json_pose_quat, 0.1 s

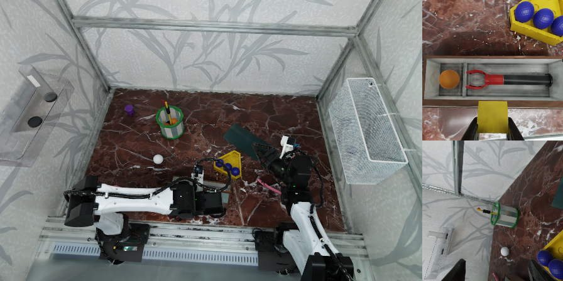R 289 -190 211, 73 66 -14, 11 -32 -94, 58. L 130 23 137, 52 -3 -85, -9 -100 -2, 26. Camera -139 -43 972, 51 3 -86, 6 -100 0
{"right": {"position": [0.289, -0.190, 0.211], "rotation": [0.551, -0.729, 0.195, -0.357], "gripper": 0.058}, "left": {"position": [0.130, 0.023, 0.137], "rotation": [0.005, 0.962, -0.044, 0.271], "gripper": 0.026}}

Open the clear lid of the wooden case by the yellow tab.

{"right": {"position": [0.288, -0.190, 0.211]}, "left": {"position": [0.113, 0.026, 0.139], "rotation": [0.024, 0.923, -0.020, 0.383], "gripper": 0.024}}
